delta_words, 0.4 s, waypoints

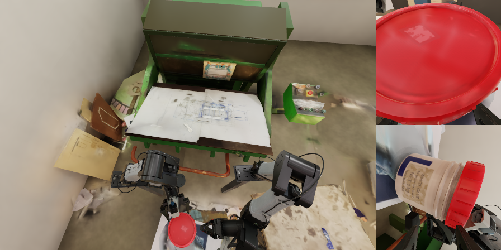R 61 811 -70, -89 46 -3, -46 -89 -1, 45. L -52 863 -35, 30 31 -90, -95 1 -31, 89. Camera 1021, -1 89 46, 100 1 0

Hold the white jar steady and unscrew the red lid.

R left 17 up 24 near 42 tipnear 1 cw 32 tipleft 2 open 1 L right 6 up 1 near 2 ccw 1 tipright 1 close 1
